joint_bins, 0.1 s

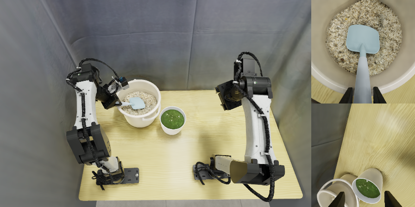R joints -7 71 88 -83 -7 65, 246 -238 285, 41 8 -91, -85 -32 -41, 51. L joints 12 90 85 -80 28 70, 299 209 209, 18 -45 -88, -87 -48 7, 26. Camera -151 44 941, 51 -1 -86, -5 -100 -1

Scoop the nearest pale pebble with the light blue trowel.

128 128 128 128 128 128 140 128 127 128 128 128 128 141
